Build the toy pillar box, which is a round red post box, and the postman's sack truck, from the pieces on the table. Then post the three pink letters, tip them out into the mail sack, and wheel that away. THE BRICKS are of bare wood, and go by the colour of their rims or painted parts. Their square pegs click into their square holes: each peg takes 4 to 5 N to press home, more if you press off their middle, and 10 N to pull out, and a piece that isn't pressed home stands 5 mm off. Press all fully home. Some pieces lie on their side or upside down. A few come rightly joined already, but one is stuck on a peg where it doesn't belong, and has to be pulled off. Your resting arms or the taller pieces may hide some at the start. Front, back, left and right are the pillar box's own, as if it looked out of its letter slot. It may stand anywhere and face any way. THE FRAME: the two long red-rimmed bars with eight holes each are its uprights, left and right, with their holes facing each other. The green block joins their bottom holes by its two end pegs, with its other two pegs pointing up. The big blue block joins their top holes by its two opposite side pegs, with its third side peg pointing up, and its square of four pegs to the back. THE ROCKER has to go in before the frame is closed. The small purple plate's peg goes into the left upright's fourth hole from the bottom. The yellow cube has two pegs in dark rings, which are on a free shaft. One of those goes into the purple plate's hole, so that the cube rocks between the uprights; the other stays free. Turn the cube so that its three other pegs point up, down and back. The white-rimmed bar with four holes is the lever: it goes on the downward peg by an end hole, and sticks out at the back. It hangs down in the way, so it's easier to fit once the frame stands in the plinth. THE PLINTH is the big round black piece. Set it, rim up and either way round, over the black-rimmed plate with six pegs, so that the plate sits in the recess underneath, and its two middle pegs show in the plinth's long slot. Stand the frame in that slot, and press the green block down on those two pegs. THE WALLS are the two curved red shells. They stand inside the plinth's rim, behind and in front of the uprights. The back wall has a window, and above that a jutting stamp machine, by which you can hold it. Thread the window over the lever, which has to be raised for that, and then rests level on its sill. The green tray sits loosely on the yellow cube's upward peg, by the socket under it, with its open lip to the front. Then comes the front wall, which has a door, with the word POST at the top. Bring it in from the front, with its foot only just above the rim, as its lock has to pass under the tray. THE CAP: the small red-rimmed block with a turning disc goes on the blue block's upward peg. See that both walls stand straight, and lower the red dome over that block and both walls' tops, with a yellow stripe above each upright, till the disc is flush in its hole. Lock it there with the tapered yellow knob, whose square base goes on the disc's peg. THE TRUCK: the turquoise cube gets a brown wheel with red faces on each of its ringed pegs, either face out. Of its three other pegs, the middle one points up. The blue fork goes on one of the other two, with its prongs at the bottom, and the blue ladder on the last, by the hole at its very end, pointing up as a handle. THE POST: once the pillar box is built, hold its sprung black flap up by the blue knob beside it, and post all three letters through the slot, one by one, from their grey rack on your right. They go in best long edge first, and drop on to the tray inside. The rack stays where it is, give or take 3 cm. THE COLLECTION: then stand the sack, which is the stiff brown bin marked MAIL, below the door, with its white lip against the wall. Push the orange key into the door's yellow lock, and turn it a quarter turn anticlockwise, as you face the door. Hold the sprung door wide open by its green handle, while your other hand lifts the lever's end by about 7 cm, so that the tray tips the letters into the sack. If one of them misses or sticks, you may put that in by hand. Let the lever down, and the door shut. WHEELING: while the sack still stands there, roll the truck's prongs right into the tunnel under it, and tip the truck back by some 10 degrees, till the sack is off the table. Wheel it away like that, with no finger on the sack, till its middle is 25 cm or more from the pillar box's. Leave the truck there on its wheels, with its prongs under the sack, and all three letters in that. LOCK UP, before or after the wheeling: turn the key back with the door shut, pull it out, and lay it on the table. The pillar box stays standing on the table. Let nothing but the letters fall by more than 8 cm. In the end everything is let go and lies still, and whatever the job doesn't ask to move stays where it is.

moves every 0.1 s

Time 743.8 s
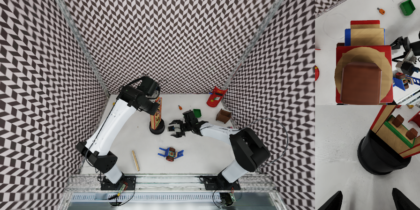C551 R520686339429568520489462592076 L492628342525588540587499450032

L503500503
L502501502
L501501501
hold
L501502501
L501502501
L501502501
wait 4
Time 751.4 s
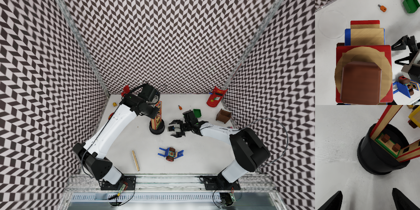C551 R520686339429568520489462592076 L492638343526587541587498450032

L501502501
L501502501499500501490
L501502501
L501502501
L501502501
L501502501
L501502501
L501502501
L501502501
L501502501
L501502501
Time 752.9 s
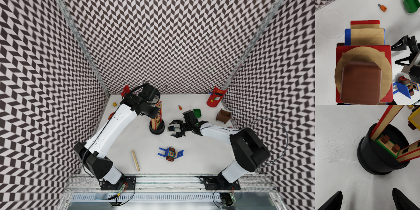C551 R520686339429568520489462592076 L492639344526588540587498450032

hold
hold
hold
L500502500
L500502501
L500503501
L500503501
L500503501
L500502501
L500502501
L500503501
L500502501
L500502501
L500502501
L500502501
L500502501
L500502501
L500502501
L500502501
L500502501
L500502501
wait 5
L499507497
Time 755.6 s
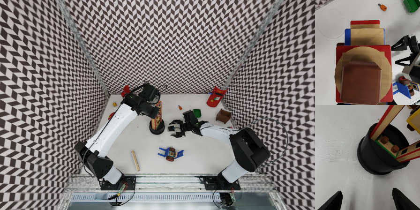C551 R520686339429568520489462592076 L492639344525588540587498450032

L497514494500501500490
L495521491496501502490
L494527490492501505490
L495526492491501506490
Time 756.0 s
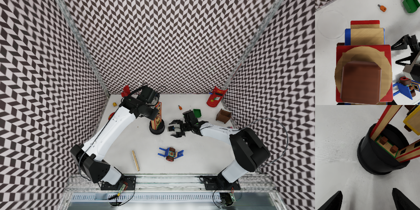C551 R520686339429568520489462592076 L492640343527587542586497450032

L494531489489501508490
L492535486487501509490
L491537484485501510490
L491537483485501510490
L490540481483501511490
L489543480482501511490
L488545478481501512490
L487547477480501513490
L486550476479501514490
L485551475479501514490
L485551475479501514490
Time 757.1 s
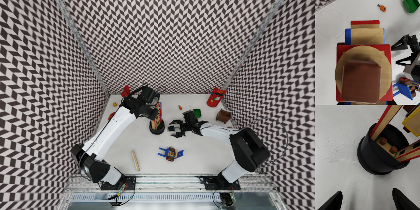C551 R520686339429568520489462592076 L492641343527587542586497450032

L485550475479501514490
L486550475478501514490
L486550475478501514490
L485550475478501514490
L485550475478501514490
L485550475478501514490
L485550475478501514490
L485551472477500516490
L485551469476500518490
L485550466474500519490
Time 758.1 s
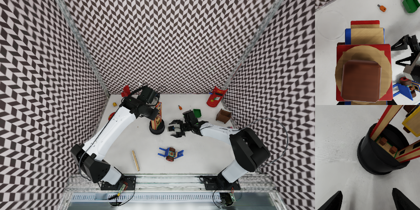C551 R520686339429568520489462592076 L492641343527587542586497450032

L484550464473500520490
L482550464474500520490
L481550464474500519490
L480550463474500518490
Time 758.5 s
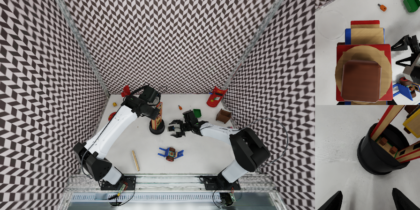C551 R520686339429568520489462592076 L493641344526587541586498450032

L480550464474500518490
L480550463474500518490
L480550463474500518490
L480550463474500518490
L480550463475500518490
L486539475481500513490
L493528487488500507490
L496517492493500504490
L499507495497500502490
L501501497499500501490
L502496500501500499490
L502496499
L502496499
L502496499
L502496499
L502496499
L502496499
L502496499
L502496499
L501496500
L501497500
L501497500
L501497500
L500497501
L500497501
L500497500
L501497500
L501497500
L500497500
L500497501
L500497501
L501497500
L501497500
L501497500
L500497501
L500497501
L500497500501500500540
L501497500501500500540
L500497500501500500539
L497502496498500501508
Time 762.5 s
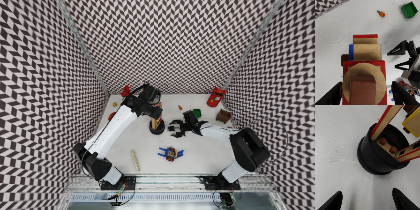C551 R520686339429568520489462592076 L494638345528585545586498450073

L496505494497500502500
L495506493496500503500
L495506492496500503500
L495507492496500503500
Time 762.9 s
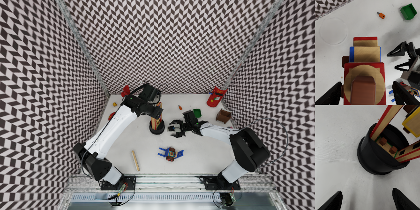C551 R520686339429568520489462592076 L494638346528584546586498450076

L494508492496500503500
L494508492496500503500
L494508491495500503500
L494508491495500503500
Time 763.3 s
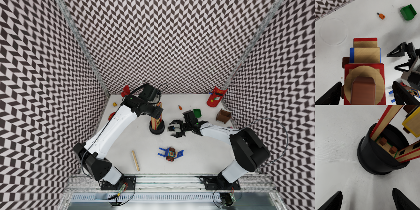C551 R520686339429568520489462592076 L494638346529584546586498450076

L494508491495500503500
L494508491495500503500
L494509490495500504500
L494508490495500504500
L494508491495500503500
L494508491495500503500
L495508492496500503500
L495508491496500503500
L495508492496500503500
L494508492496500503500
L494508492496500503500
L495508492496500503500
L495508491496500503500
L495508492496500503500
L494508492496500503500
L494508492496500503500
L494508492496500503500
L495508492496500503500
L495508491496500503500
L495508492496500503500
L495508492496500503500
L496501494498500502500
L498495496499500500500
L496492493
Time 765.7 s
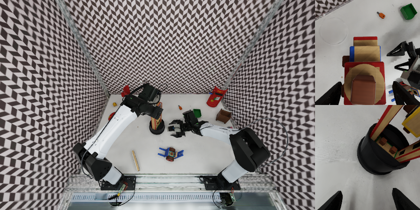C551 R520686339429568520489462592076 L494637346529584546586498450076

L494490491498500501500
L491490486497500502500
L489489483496500503500
L487488479495500503500
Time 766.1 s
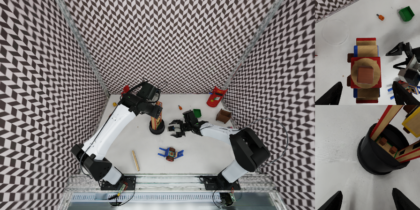C551 R520686339429568520489462592076 L493633345529584546586498450076

L485486477495500503500
L480490473492497503500
L475497471490494503500
L471511469487489503500
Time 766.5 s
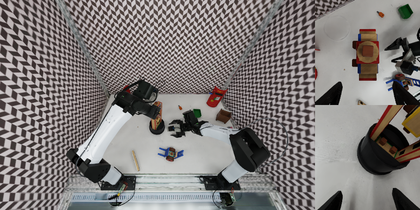C551 R520686339429568520489462592076 L490629339527586544588497452076

L469523468484486502500
L464536465481481502494
L462543463479478502494
L460549457478474502491
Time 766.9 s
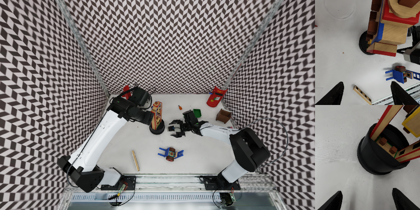C551 R520686339429568520489462592076 L480637330520592535595492469070

L459550453478471501494
L458552449478468501491
L458551447478467502493
L461550447479468503495
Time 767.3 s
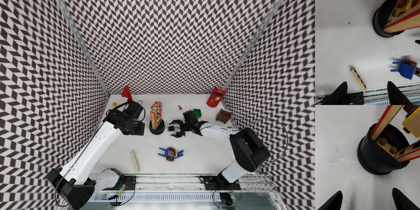C551 R520686339429568520489462592076 L468653316511597522599489500060

L464548447480469503500
L468543450481472504500
L472538453483474504500
L476533459485478504500
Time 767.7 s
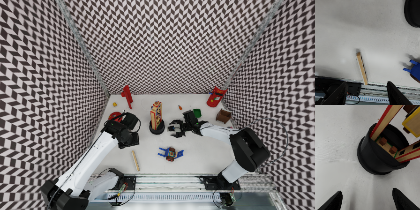C551 R520686339429568520489462592076 L460666303505599510596492527059

L479532462486481504500
L484530470488486504500
L488530476490489503500
L491528483492493503500
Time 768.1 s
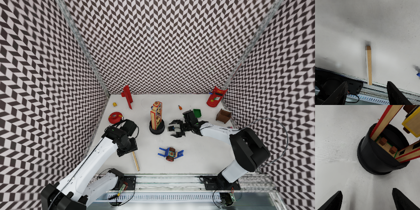C551 R520686339429568520489462592076 L456674297503600503592496540059

L492526486494495502500
L494523489495497502500
L495521489496498502500
L495518490495498502500
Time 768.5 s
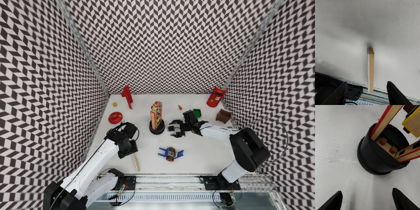C551 R520686339429568520489462592076 L456681296503600502591496542059

L495516489495498502500
L494515489495499502500
L494515488494499502500
L494514487494499503500
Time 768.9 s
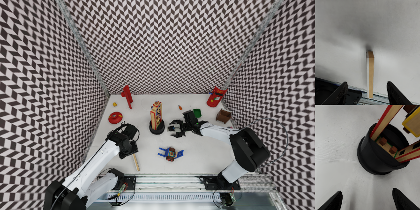C551 R520686339429568520489462592076 L456684297503600504590495542059

L494512487494499503500
L494512487493499503500
L493511487493499503500
L493510486493500503500
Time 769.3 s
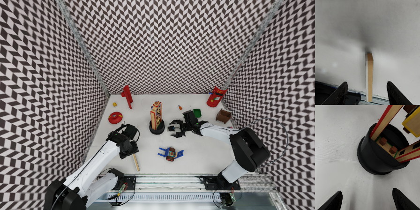C551 R520686339429568520489462592076 L456685297504600505590494543059

L493509485493500503500
L493508485492500503500
L493508485492499503500
L493507485492499503500
L492507485492499503500
L492507484492500503500
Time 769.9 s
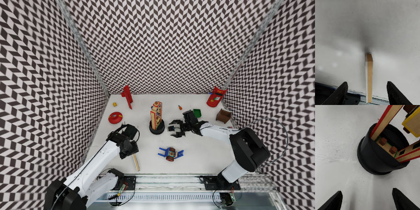C551 R520686339429568520489462592076 L456685297504600505590494543059

L492507484492500503500
L493507484492500503500
L493507484492500504500
L493507484492500504500
L493507484492500504500
L492507484492500504500
L492507484492500504500
L493506486493500503500
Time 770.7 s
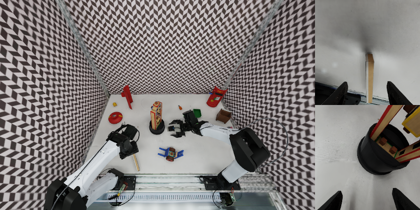C551 R520686339429568520489462592076 L456686297504600504590495543059

L494506487494500503500
L494506487494500503500
L494505488494500503500
L494504488494500503500
L495504489494500503500
L495504488494500503500
L495504489494500503500
L494504489494500503500
L494504489495500502500
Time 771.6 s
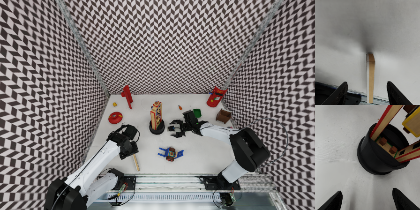C551 R520686339429568520489462592076 L456686297504600503590495543059

L494504489495500502500
L495504489495500502500
L497504493497500501500
L499505497499500500500
L497509493497501501500
L494513488495501502500
L494511487494501502500
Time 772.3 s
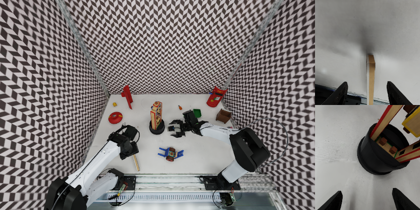C551 R520686339429568520489462592076 L456688296504600503590495543059

L494512487494501502500
L494512489495501502500
L494513488495501502500
L495512489495501502500
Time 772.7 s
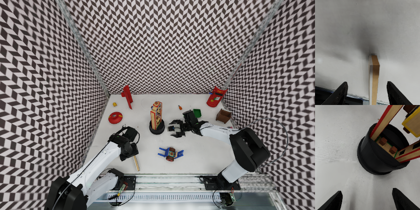C551 R520686339429568520489462592076 L455691295503600502590496542059

L496512491495500502500
L496510492495500502500
L496510492495500502500
L495509491496500502500
